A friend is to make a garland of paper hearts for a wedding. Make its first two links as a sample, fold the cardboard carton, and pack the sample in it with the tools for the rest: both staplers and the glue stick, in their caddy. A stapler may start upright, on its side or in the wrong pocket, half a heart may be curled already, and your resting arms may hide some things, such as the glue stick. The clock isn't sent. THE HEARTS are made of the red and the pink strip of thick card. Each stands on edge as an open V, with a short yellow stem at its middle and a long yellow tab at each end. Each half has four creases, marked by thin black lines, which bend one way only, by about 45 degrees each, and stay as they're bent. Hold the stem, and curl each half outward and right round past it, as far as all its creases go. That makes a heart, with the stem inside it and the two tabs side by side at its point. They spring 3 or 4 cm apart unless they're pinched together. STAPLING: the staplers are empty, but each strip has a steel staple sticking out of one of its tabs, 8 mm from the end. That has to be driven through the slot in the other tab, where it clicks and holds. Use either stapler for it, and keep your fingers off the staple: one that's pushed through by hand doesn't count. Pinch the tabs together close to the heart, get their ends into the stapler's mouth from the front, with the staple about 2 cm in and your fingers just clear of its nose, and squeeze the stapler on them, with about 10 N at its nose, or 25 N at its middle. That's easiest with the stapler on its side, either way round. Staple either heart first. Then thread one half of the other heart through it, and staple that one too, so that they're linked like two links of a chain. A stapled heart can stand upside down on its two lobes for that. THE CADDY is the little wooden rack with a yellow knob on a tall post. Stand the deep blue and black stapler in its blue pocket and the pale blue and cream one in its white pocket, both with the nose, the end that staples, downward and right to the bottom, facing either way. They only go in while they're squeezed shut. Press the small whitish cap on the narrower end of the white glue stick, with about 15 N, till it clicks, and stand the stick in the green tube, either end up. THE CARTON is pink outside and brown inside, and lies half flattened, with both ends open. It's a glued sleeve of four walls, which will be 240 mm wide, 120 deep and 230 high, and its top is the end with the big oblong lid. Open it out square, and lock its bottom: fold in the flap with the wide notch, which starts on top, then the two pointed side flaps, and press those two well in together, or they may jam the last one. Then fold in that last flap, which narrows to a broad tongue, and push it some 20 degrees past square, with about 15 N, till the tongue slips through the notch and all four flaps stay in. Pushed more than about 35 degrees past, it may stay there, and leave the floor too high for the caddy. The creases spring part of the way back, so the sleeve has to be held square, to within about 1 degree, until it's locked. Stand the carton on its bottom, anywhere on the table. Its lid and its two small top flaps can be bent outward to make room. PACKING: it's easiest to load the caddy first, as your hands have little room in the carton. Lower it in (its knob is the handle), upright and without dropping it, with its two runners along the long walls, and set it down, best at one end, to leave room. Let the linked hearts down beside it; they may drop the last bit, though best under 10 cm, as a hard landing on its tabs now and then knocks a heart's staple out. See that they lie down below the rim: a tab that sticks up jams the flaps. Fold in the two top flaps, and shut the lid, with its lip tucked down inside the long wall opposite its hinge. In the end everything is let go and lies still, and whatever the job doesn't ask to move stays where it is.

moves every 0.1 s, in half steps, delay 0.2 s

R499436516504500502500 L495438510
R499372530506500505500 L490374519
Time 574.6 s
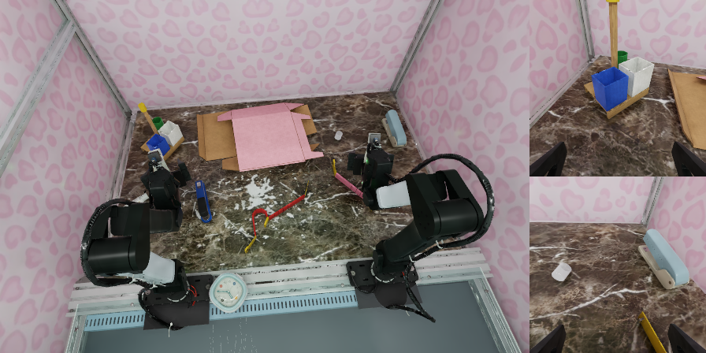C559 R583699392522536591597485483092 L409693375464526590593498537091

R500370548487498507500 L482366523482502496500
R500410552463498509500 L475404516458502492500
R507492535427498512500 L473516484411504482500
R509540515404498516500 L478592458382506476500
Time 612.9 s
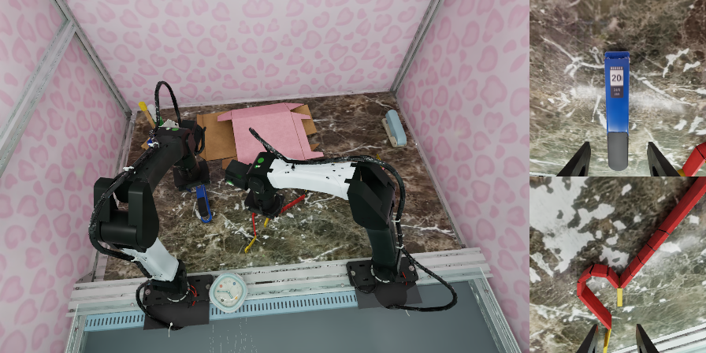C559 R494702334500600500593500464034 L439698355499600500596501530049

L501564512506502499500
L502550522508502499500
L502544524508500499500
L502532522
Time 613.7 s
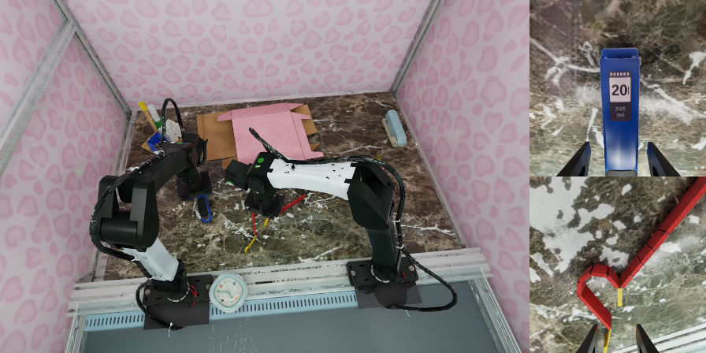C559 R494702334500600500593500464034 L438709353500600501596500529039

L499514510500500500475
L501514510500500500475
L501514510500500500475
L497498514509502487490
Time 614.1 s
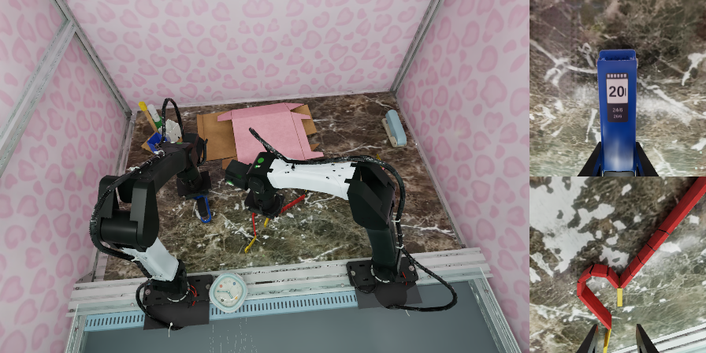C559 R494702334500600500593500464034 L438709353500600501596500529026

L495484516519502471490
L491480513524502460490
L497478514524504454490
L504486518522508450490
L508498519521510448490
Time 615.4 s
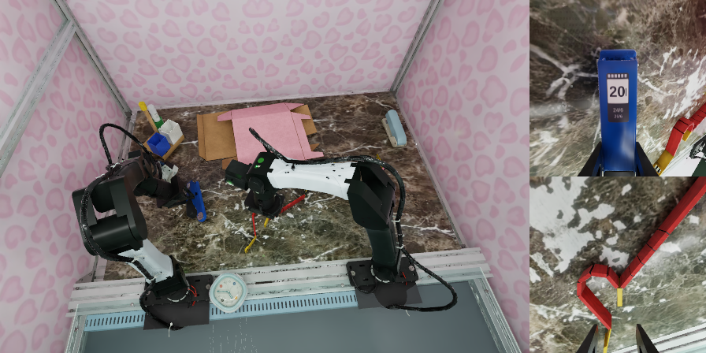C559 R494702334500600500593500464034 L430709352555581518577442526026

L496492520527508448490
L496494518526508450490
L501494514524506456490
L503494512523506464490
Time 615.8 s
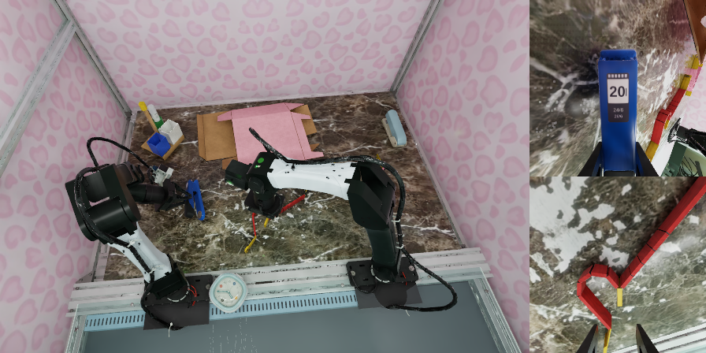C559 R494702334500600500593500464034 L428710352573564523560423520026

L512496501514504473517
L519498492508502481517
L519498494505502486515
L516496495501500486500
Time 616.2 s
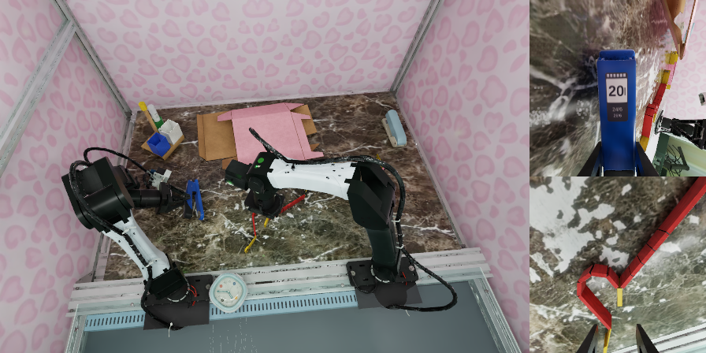C559 R494702334500600500593500464034 L428711352582551525549414514034

L493484507505498490500
L473474514507498493500
L463468511505496492500
L464470503503498492500
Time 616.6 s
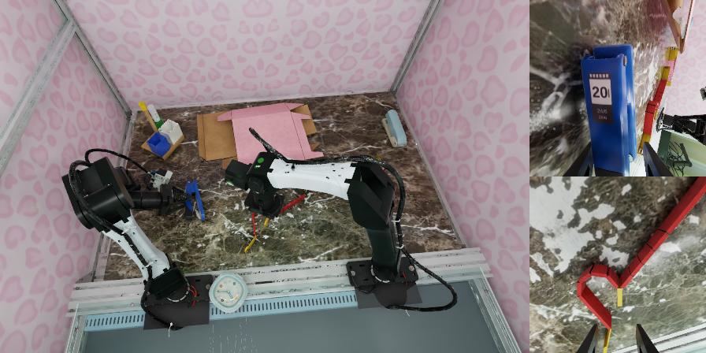C559 R494702334500600500593500464034 L428711351583550525549413511042

L487466485496500500500
L504460472489502509500
L510456477486502525500
L509452485483500535500
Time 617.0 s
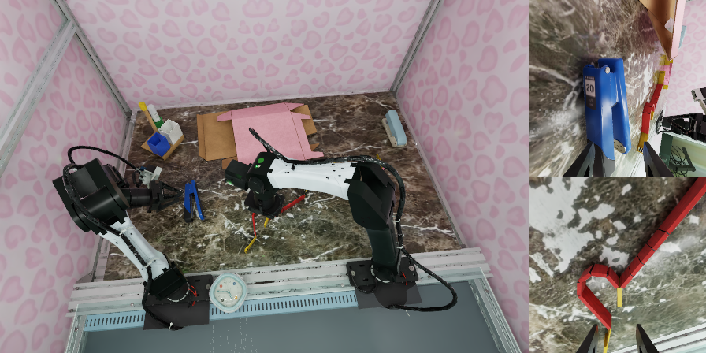C559 R494702334500600500593500464034 L422706352582550529550414510042

L508458501480498540509
L501468512478496544509
L496482520478496546516
L494490524478496548511
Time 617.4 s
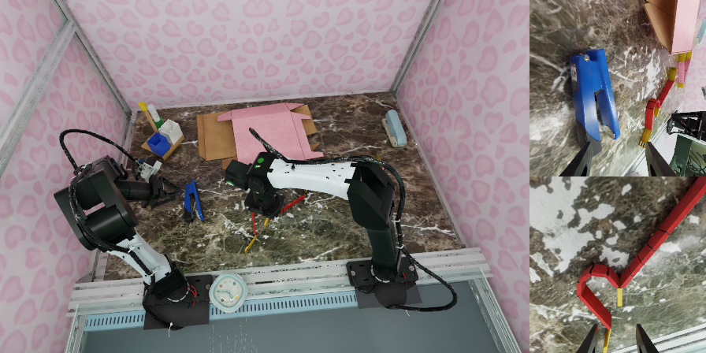C559 R494702334500600500593500464034 L423697350571566525565425511048

L496500520476498548517
L496502518476496550512
L496512518474498550518
L497518516472498550512
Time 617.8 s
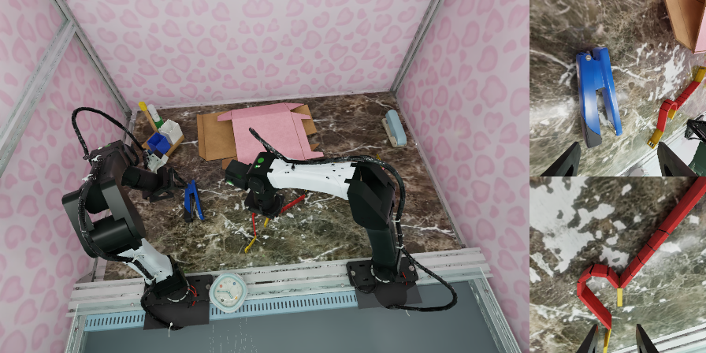C559 R494702334500600500593500464034 L425695352555583515581444517069

L495516516472496550510
L495514512472496550500
L495512510470496550500
L495508508471496552500
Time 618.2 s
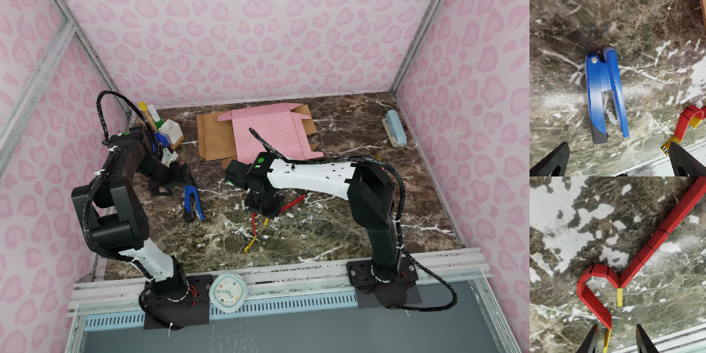C559 R494702334500600500593500464034 L427696354534594503592466519086

L492508505476496544500
L490506501479494538500
L487508493484494527500
L489512491486494517500
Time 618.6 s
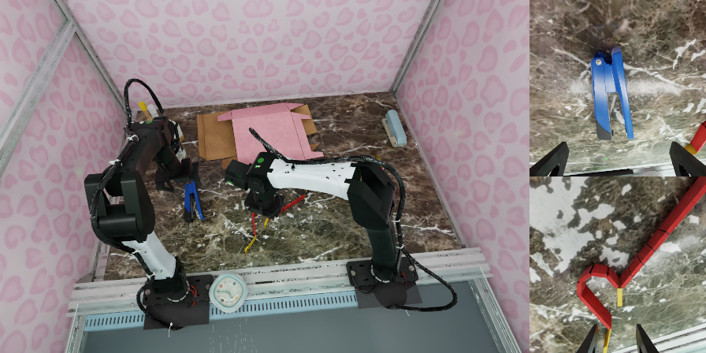C559 R494702334500600500593500464034 L429697355513599492597489519087

L491514487487496511500
L495518486487496507500
L497520484488498505500
L499520486488498505500
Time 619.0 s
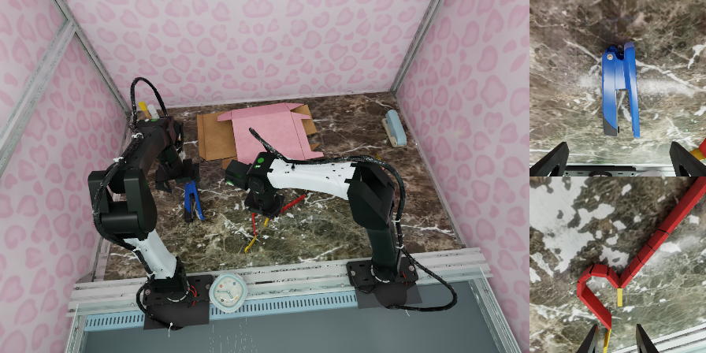C559 R494702334500600500593500464034 L428697354506599488598496521087

L499516490490498505500
L499514494492498503500
L499514494492498503500
L501514494492498503500
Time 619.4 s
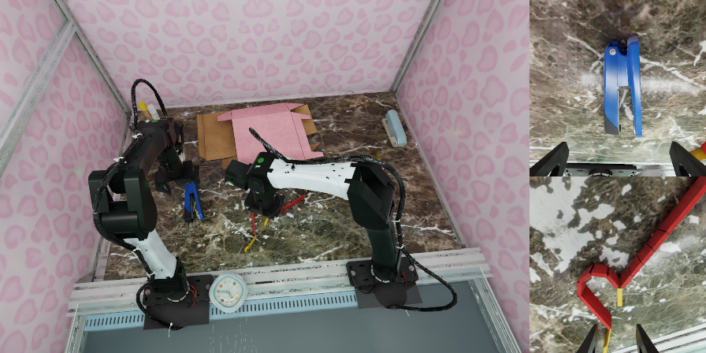C559 R494702334500600500593500464034 L428697353506599486598497522087

L501514494492500503500
L501514494492498503500
L501514494492498503500
L501514494492500503500
L501514494492500503500
L501514494492500503500
L501514494492500503500
L501514494492500503500
L498512496494498503500
L498508496
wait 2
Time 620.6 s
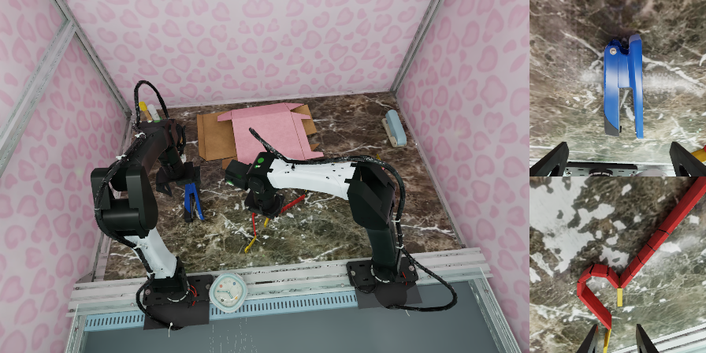C559 R494702334500600500593500464034 L428699353505599484598499522087

hold
hold
R502522498 L501524508500496500500
R502542496 L502546518500494500500
R504542496 L502546520
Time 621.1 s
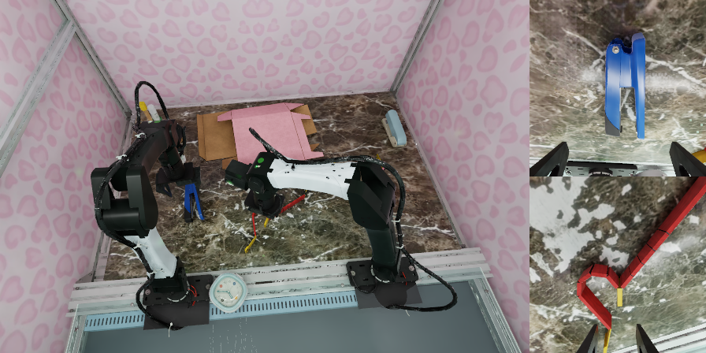C559 R494702334500600500593500464034 L428699352504598483597500523087

R502546498 L504548524
R498544500 L504542526508496501500
R500542500 L504538524508496501500
R500540498 L502538520506498501500
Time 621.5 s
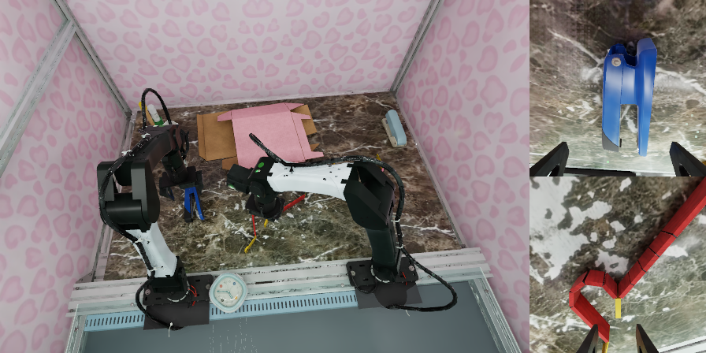C559 R494707334500600500593500464034 L428706352504598480597501525087

R500534500 L500532518506498499500
R500532500 L501528516506498499500
R502530498 L501526516506500499500
R504528498 L501522516506500499500
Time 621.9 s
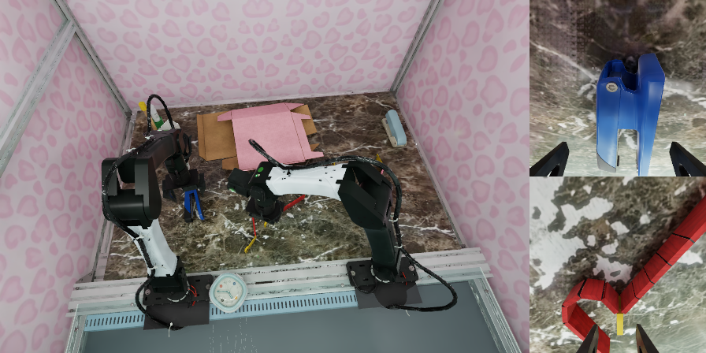C559 R494712334500600500593500464034 L428712353504598480597501526087

R504526498 L501522514506500499500
R504526496 L501520514506500499500
R506524497 L501520512
R506520497 L501514512
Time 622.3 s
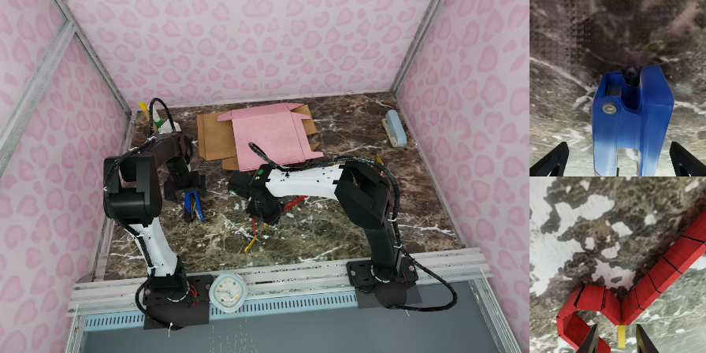C559 R493715334499600501593501464034 L428715354504598481597501526087

R506516497 L501510512
R506514497500502498467 L501506512504500498460
R506512497500502498467 L501504512504500498460
R508512497500502496487 L501504510504500498460
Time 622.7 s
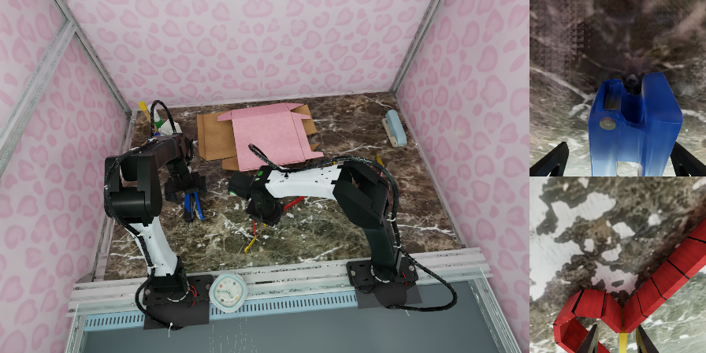C559 R493716334499600501593501464023 L428717354504598481597501526078

R508512497 L499504510504500500460
R508512497 L499504510504500500460
R506512497 L497504510504500500462
R506512497 L497504510504500500462
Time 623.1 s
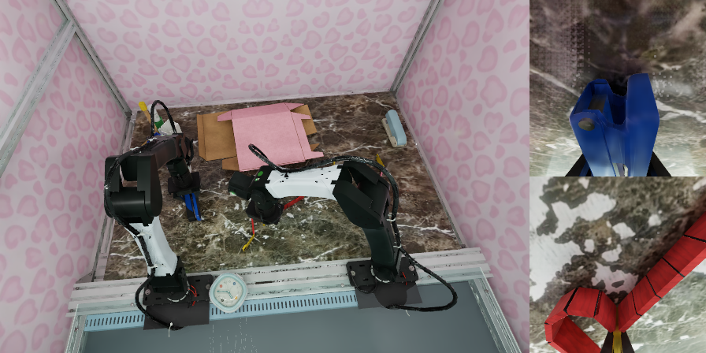C559 R493716334499600501593501464005 L429717354505598481597500526039

R508512497 L497504510504500500462
R508512497 L497504510
R508512497 L497504510
R506512497 L497504510
R508512497 L497504510
R506512497 L499504510
R508512497 L499504510
R508512497 L499504510
R506512497 L497504510
R508512497 L499504510
R506512497 L499502508
R508512497 L499502506
R508512497 L497502506
R506512497 L499502506
R506512497 L499502506
R506512497 L499502506
R508512497 L497502506
R506512497 L499502506
R508512497 L499502506
R506512497 L499502506
R494440501503500506496 L498436522512500501490
R481368508507500515496 L497368536522500502490
R485324507507500515496 L495326538526500504490
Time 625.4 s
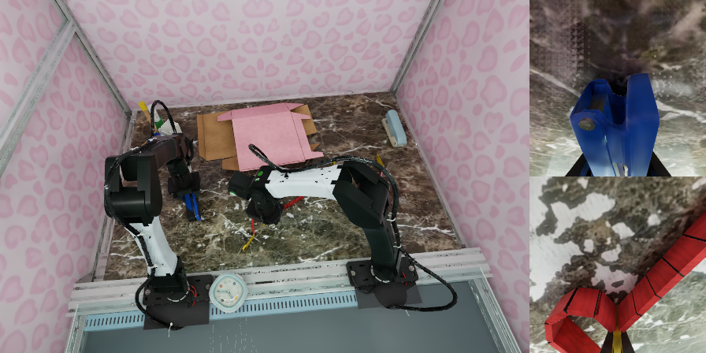C559 R493716334499600501593501464005 L429717354505598481597500526039

R492298503509500517496 L494302518524498506490
R516318495504494518496 L486320495521494516490
R535352489499490516496 L479346486520492524490
R543392488494480522496 L466378495531486537490
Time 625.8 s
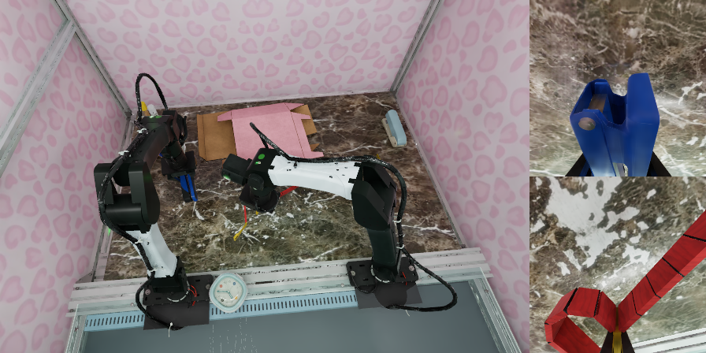C559 R488694336490599505593511464005 L427696365502600499596499526039

R541414493493472532496 L455394512544480548490
R532426505500460552496 L445394535560472553490
R521434510506450569496 L437390557573466557490
R501432516519442584496 L434386571584460553490
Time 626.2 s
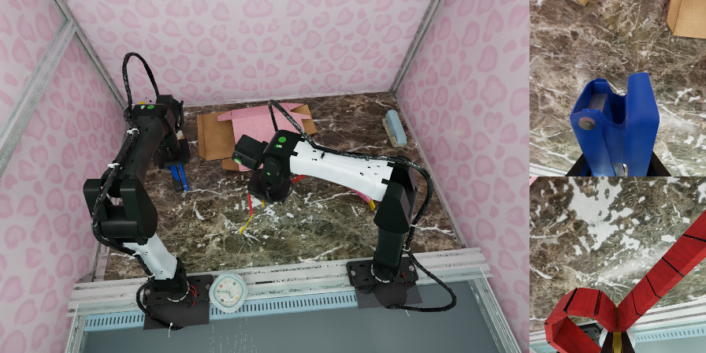C559 R495680335482598501594518469005 L423681367484598513594511532039

R482426523530438593496 L431378578592456550490
R470422525544436594496 L431370582598452547490
R466416527556436593496 L430360584603450543490
R466412525567438590496 L434370591601448539490
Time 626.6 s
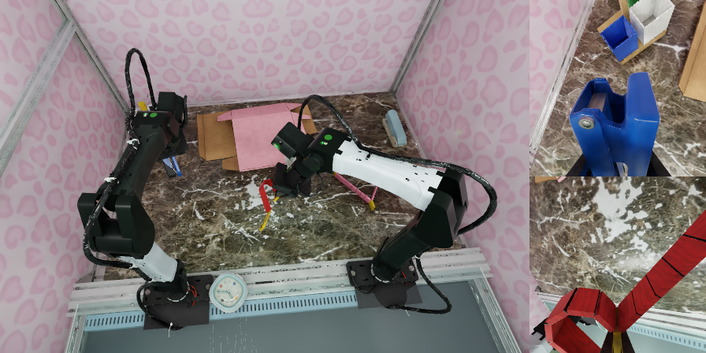C559 R503677338453588498588546488005 L415672375458583537584520551039

R470406527574438591496 L436380593601446535490
R474400528585442588496 L436394587594450528490
R476396526591444584496 L437412581586456522490
R480394522600446579496 L432432568575464515490
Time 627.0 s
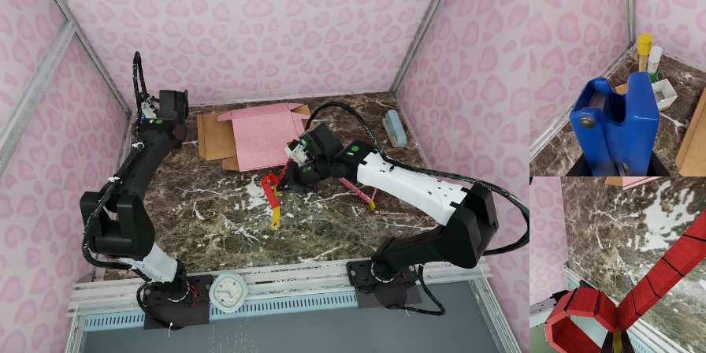C559 R503674342426568500567572518005 L407663388435555553568510573039

R482390521604448577496 L426442562567468512490
R486404523604450569496 L427466550553476509490
R488418523605454565496 L436488543542484508490
R492418521609456560496 L460494527530492507490
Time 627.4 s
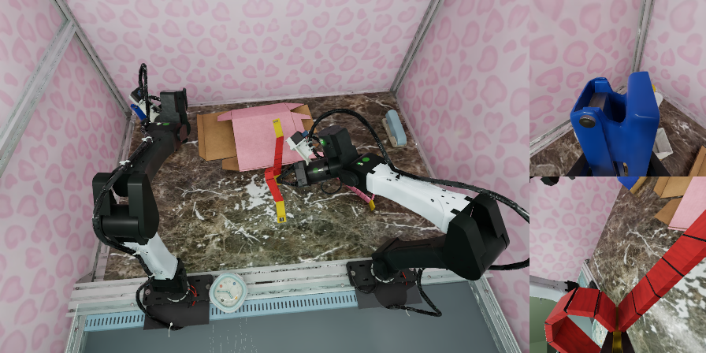C559 R503670347410543503538576554005 L398664399424536554556494583039

R496418518611460558496 L478486518524496506490
R501410514618462554496 L493464511522498504490
R505406508622466553496 L497452510522500504490
R508414503609472543496 L497450508518500504490
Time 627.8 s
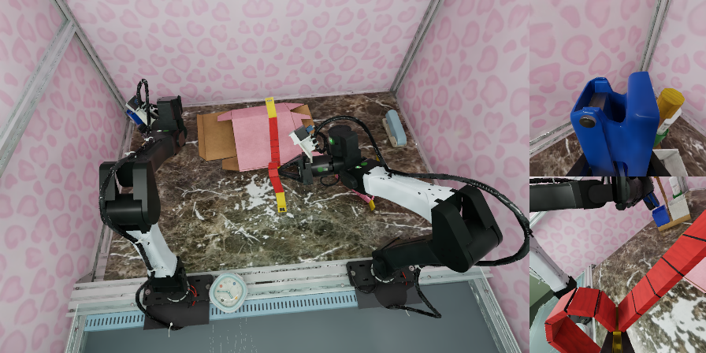C559 R502666352402521501512554583005 L392672402421533552552490585039

R508426497593476536496 L497456506516500503490
R507440489568482526496 L499460506514500503490
R507456487547486518496 L499462506512500503490
R507464487533490513496 L499462506512500503490
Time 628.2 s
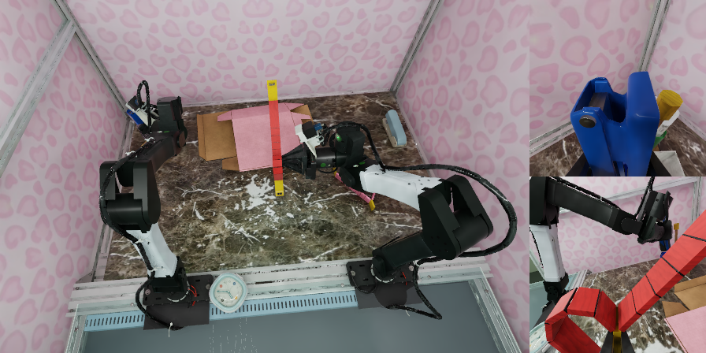C559 R502659355400505495496517598005 L392672403421532552552489585039

R507470491525494510496 L500460504512500503490
R507474493521494510496 L498460504512500503490
R505476492519496508496 L498458504514500503490
R505478492517496508496 L498458504514500503490
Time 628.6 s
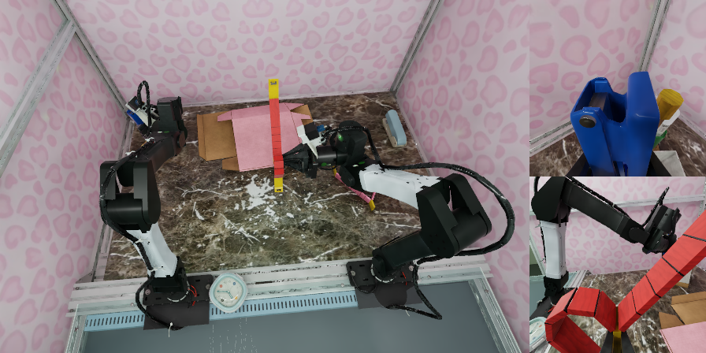C559 R502657354400502492493508599005 L392672403421532552552489585039

R505478494515496507496 L499458506514500503490
R505478492515496507496 L499456506514500503490
R505480492515496507496 L499456506514500503490
R507480493513496507496 L497456506514500503490
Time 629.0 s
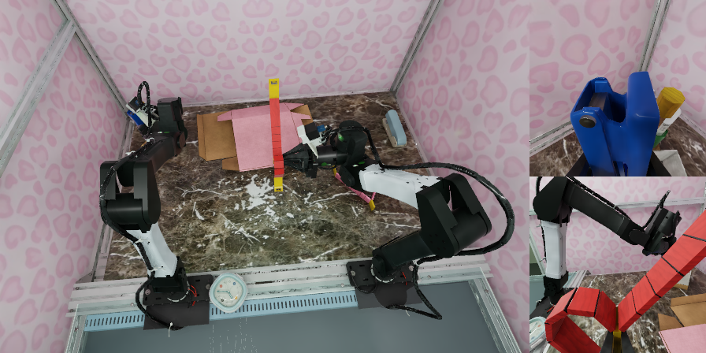C559 R502657354400502492492506600005 L392673403421532552552489585039

R507480493514496505496 L497456506514500503490
R505482492514496505496 L497456506514500503490
R505482494514496505496 L499456506514500503490
R505482494514496505496 L499456506514500503490
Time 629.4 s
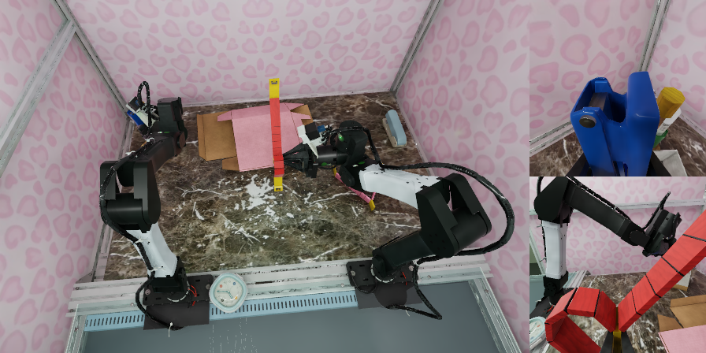C559 R502656354400501492492505600005 L392673403421532552552490585039

R505480494514496505496 L499458506514500501490
R505482494512496505496 L498460504512500501490
R500500500500500500496 L500500500500500500490
hold
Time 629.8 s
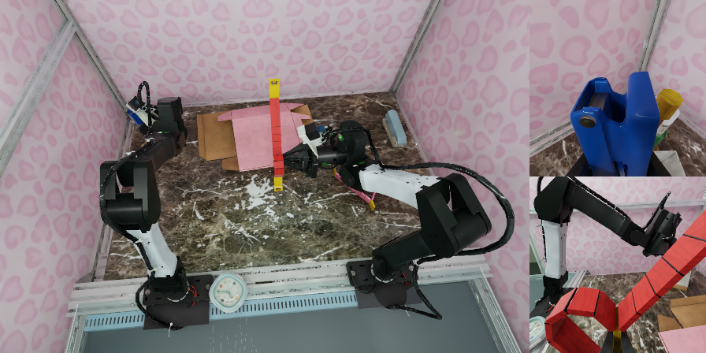C559 R502656354400501492492505600005 L392672403421531553552489585039

hold
R502492498 L500492500
R502488498506500503496 L500484500
R502488496508500503496 L498474502508500501490
R502488496508498503496 L498454504514500501490
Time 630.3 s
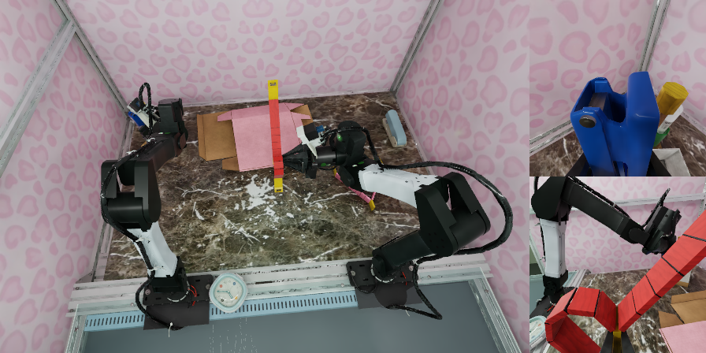C559 R502658355400503492493508599005 L392674403421532552552491585039

R502486496508498505496 L497444506516500501490
R502486496508498505496 L499444506516500501490
R502484496508498505496 L499444506516500501490
R502484496508498505496 L499446506516500501490
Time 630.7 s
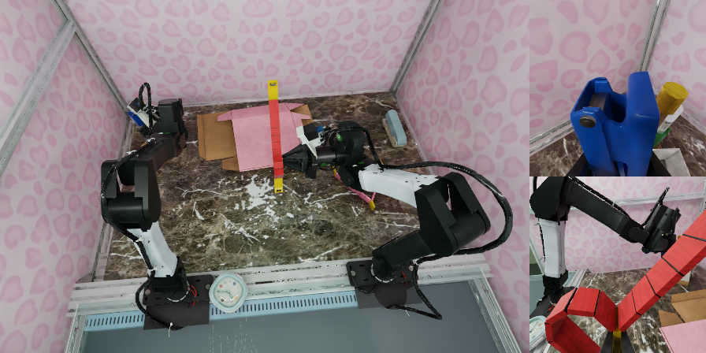C559 R502658355400503493493509599005 L392674403421532552552491585039

R500484496508498505496 L499446506516500501490
R500484496508498505496 L499446506516500501490
R502484496508498505496 L499446506516500501490
R502484496508498505496 L499444506516500501490
R502486496508498505496 L499446506516500501490
R502484496508498505496 L500452504514500501490
R500484496508498505496 L498462502512500501490
R500484496508498505496 L498468502510500501490
R502484496508498505496 L500470502508500501490
